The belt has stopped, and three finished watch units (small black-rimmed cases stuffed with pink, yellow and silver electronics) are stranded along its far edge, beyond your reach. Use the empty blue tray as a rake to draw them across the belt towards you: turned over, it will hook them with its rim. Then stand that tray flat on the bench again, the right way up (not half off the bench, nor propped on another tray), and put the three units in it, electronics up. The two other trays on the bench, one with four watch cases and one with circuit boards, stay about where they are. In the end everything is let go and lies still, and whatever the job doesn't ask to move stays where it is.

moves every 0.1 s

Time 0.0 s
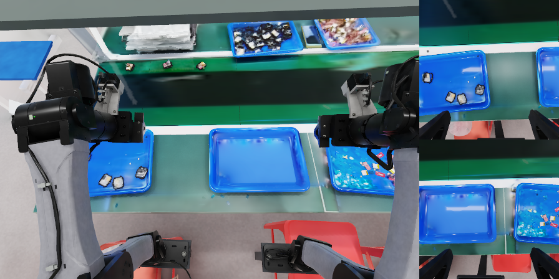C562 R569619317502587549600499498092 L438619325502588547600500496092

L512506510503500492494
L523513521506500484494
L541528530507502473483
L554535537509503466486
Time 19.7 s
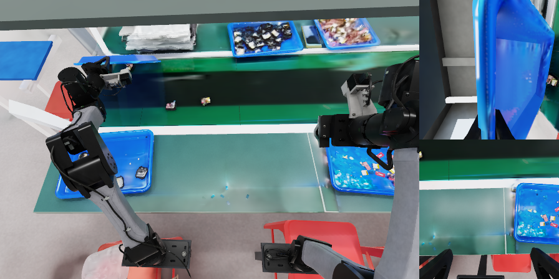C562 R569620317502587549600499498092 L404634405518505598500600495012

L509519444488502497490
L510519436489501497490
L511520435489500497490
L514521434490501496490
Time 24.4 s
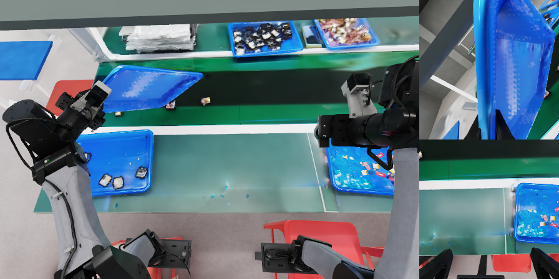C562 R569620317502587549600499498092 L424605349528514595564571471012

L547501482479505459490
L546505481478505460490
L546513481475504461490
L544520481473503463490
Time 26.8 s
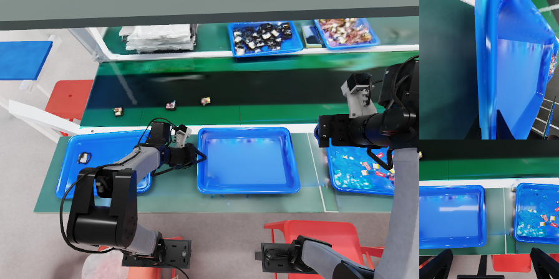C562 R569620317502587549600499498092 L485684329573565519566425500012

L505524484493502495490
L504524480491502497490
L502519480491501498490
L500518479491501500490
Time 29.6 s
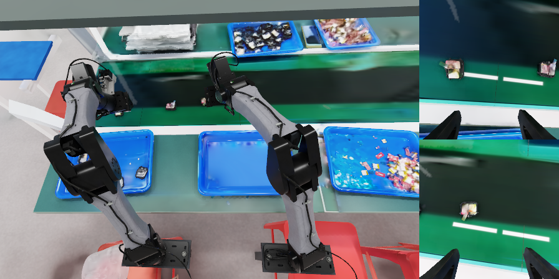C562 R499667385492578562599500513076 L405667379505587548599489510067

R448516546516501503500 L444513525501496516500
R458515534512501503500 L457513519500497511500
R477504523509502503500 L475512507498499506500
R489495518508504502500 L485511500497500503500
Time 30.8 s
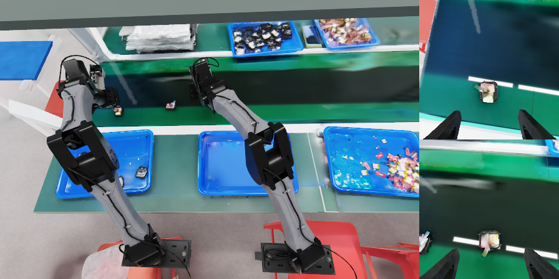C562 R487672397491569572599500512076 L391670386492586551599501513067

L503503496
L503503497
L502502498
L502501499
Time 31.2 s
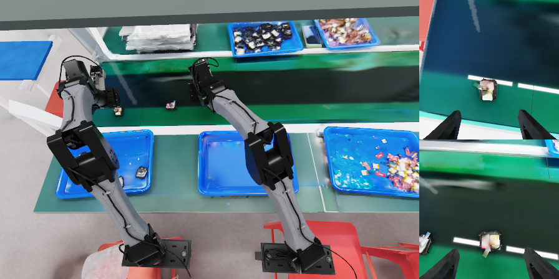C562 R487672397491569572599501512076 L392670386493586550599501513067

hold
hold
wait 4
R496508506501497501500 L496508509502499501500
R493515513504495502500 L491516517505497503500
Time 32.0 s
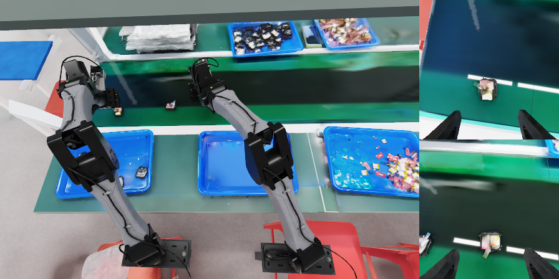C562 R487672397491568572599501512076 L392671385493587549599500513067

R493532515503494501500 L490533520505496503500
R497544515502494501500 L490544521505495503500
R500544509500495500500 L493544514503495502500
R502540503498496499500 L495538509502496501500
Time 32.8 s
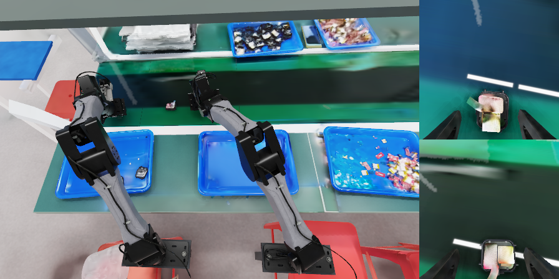C562 R483690401487567573599501516076 L389690389491587549599500517067

R507522498497498498500 L500517502
R507518498497498498500 L501512502
R507513499497498499500 L500507503
R506509499498498499500 L501507503
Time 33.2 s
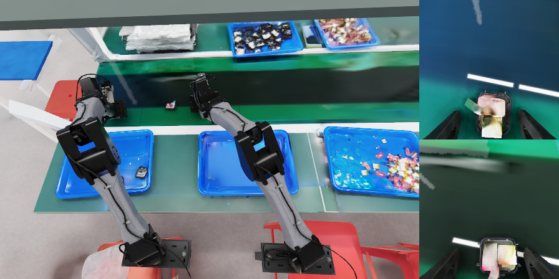C562 R484692400488568573599501516076 L389692388491587549599501517067

R506509499498498499500 L501507502
R506509499498498499500 L501507502
R506508499498498499500 L502507501
R504505499 L503507499
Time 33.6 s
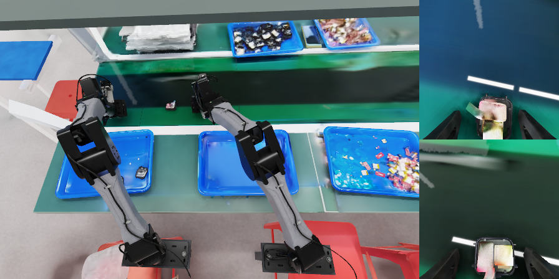C562 R485694401487568572599500517076 L389692390490585551598501518067

R502504498499498500460 L503507498498500499460
R501504497498499500460 L504507497497500499460
R500504496498499499463 L502507495497500499472
R501504495497500499476 L502507495497500498483
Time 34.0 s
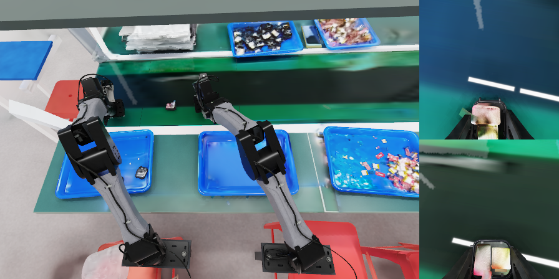C562 R485694401487567573598501518044 L389692390489585552598502518038

R501503495497500499476 L502507495497500498483
R501503495497500499476 L502507495497500498483
R504495491495500497490 L506497488493500497490
R506487486492500496490 L509488481490500495490
R507465483493500496490 L509465479491501495490
R507444481495500497490 L508445480494501497490
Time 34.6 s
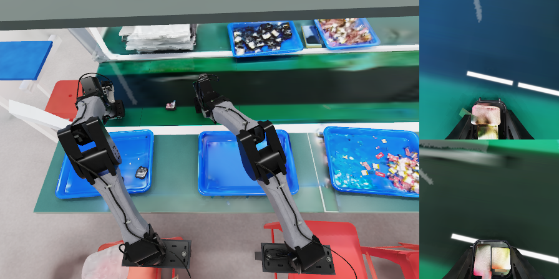C562 R486694399488570570598499518044 L390692388491588547598500518038

R503430485500500500490 L502429489501501500490
R499417493507501504490 L496414500508500504490
R496423501510501506490 L493416508512500506490
R496437504510501505490 L491420514515501507490
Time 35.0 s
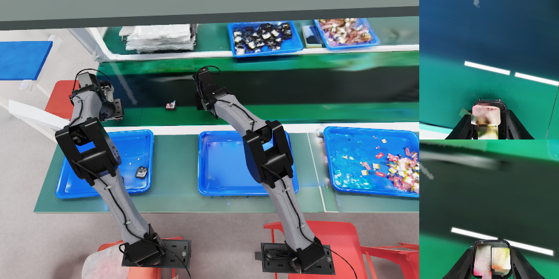C562 R488682395489574567598498519044 L393687382495593538598498519038

R496455504508501504490 L490430513514501507490
R496466503506501503490 L491438513513501506490
R496466504506501503490 L491440513514501506490
R495465505507501504490 L490440514514501507490
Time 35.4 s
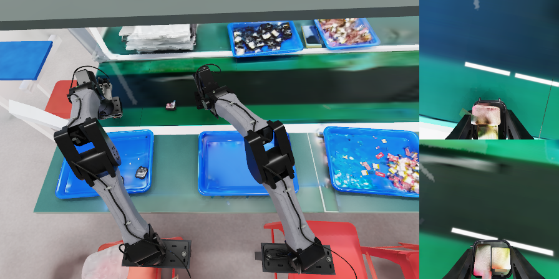C562 R488681394489574566598498519044 L393684382495592539598498519038

R495465505507501504490 L492444514513501506490
R495466506507501504490 L493452512512501506490
R496472505506501503490 L496468508508501504490
R496483505504501502490 L498487503504500501490
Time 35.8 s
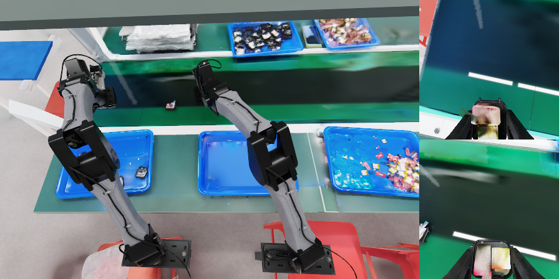C562 R488674395487571569598500519044 L391670385490587548598501518038

R498494504503501501490 L498502502
R500500503 L499507502
R501503503 L499507502
R501503502 L499507501
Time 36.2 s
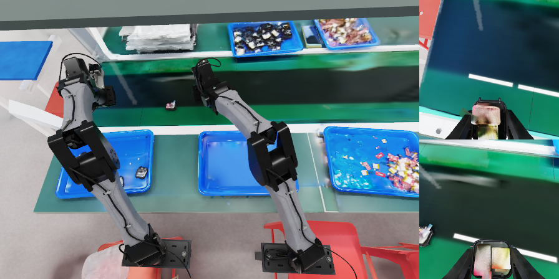C562 R487672395487570571598500518044 L391669386490586549598501518038

R501503502 L499508501
R500503502 L499508500
R500503501 L499508499
R500504501 L500508499
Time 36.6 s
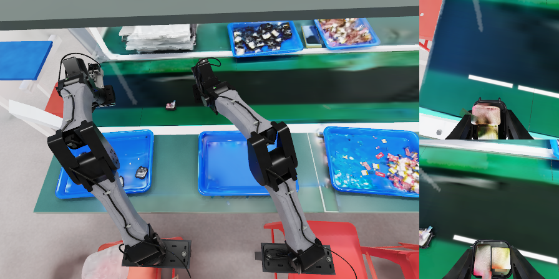C562 R487671396487569572598500518044 L391668386490586550598501518038

R500505500 L500508499
R501505499 L501508499
R501505499 L501508499
R501506499 L501508499
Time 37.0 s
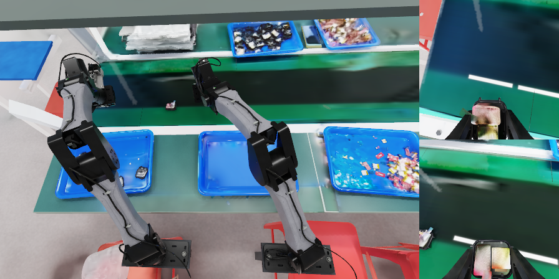C562 R487671396487568572598500518044 L391669386490586550598501518038

R501506499 L501507499
R501506499 L500505499
R501506499 L501503499
R501506499 L501501499
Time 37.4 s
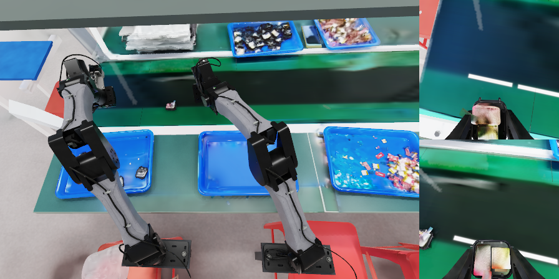C562 R487671396487568572598500518044 L391670386491587549598501518038

R501505499
R500504499
R500503500
R500503500
R500502500
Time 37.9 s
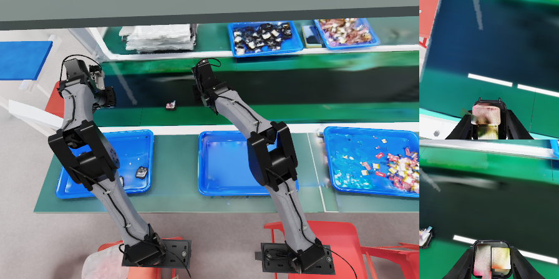C562 R487672396487569572598500518044 L391670386491587549598500518038

R500503500
R500503500
R500502500 L508497499502501501490
R500503500 L515494499504501502490
R503499497501500501490 L529490492505501503490
R507495495503500502490 L538471491508502504490
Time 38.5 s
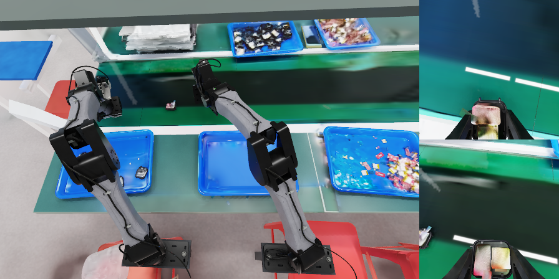C562 R487672396487569572598500518044 L394681381493590544598498519038

R514493487503501502490 L554455489511504506490
R518476484505501504490 L562451487512505506490
R523457479508501506490 L569460478510506505490
R527449477510501507490 L571470473507507504490
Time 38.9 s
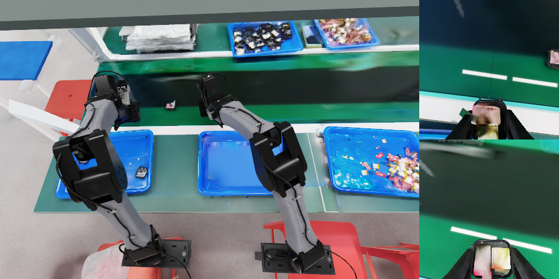C562 R492682386490574567598498518044 L415676372497588547599498511038

R536454470509502506490 L571476470505508504490
R541464465506502505490 L571478469505508504490
R546475456503502503490 L571478468506509504490
R549480450501502503490 L571478468506510503490
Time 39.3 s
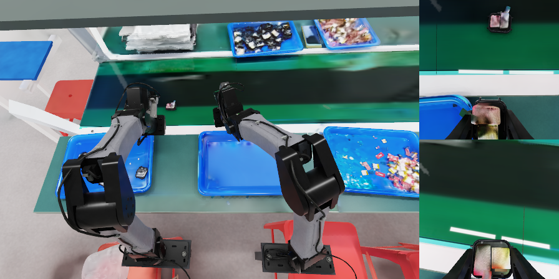C562 R508676369492574567599498514044 L444675357504589545600498496038

R550481446501503503490 L570479469506511503490
R550479446502503504490 L570480470506512502490
R550482445500503503490 L570483469506513502490
R550487442498503502490 L570485469506514502490
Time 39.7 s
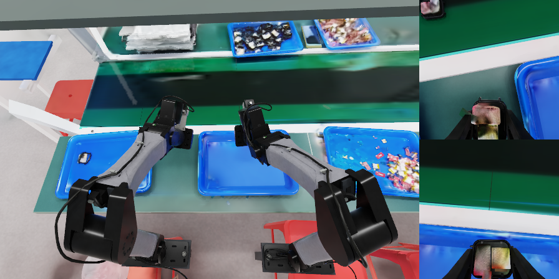C562 R526674349496575566600499507044 L469674345512589544598498478038

R549493443498503502490 L571486471508515501490
R549500440497502501490 L572487473509516500490
R539514458501501502490 L570497481511514497490
R528525476506501502490 L568505488513511495490
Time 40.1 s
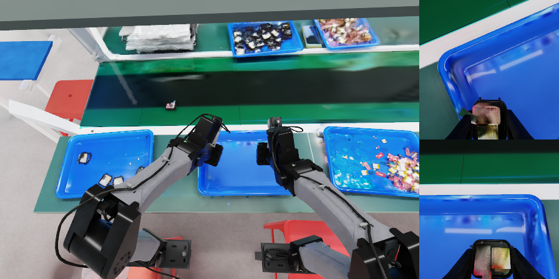C562 R542675332501574567600499499044 L494676333522587543590498457038

R512532490505498502490 L542518496511505496490
R502527499504497502490 L520528502507501499490
R496515507505496502490 L503525506505498501490
R495512508505497502490 L499517509505497501490
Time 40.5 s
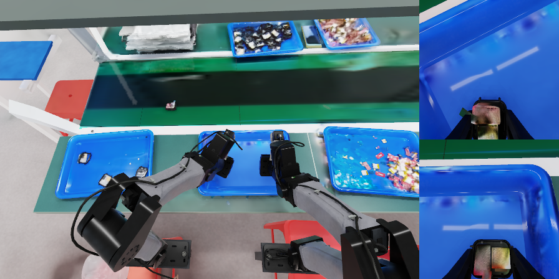C562 R545686328502575566600499498044 L501686329525587542588497452038

R497514502502497502490 L499510508505498501490
R498517497499497501490 L498511505503498502490
R498511498499497501490 L497508502502498503490
R498507497498497501490 L495508500500499504490
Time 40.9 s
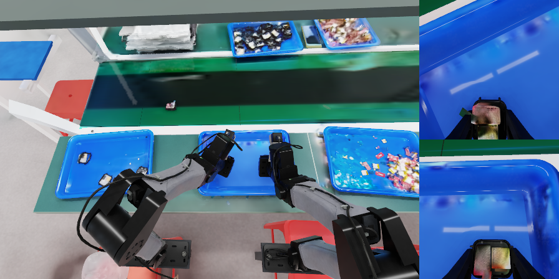C562 R544690329501574567600500498044 L502688331527585545588497453038

R499507494497497500490 L494508497499499504490
R499507493497497500490 L493508496499499504490
R499508493497497500520 L493508496499499504520
R499508493497497500520 L493508496499499504520
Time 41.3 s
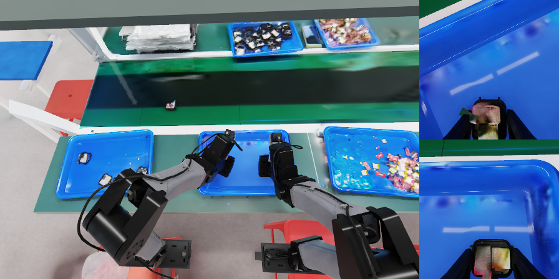C562 R544690330501574568600499499054 L502688331527584546588497453048

R499507494497497500516 L493508495498499505515
R498506494496498500500 L492509495498499505500
R498506494496498500500 L492508495498499505500
R499506494496498500500 L492508495497499505500
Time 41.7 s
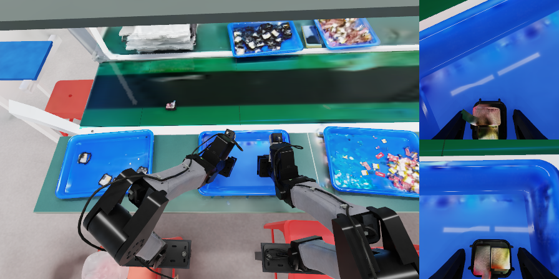C562 R544690330501574568600500500062 L502688332526584547588499453056

R501505486492498499500 L486502485493499507500
R503505478488498498500 L480496477488500510500
R506492472485498498500 L476472486489501508500
R509480468484497497500 L475448497491502506500
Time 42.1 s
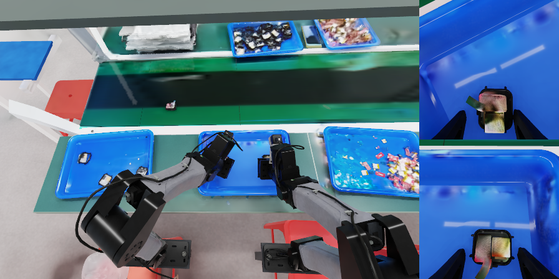C562 R545690325499578562600499502062 L497688329518589541589502455056

R520462474488501498500 L467443528496495501506
R528446484495504499500 L465443555501489497506
R540437494502508500500 L460455567502485496508
R547437497505509500500 L458469567500484498505
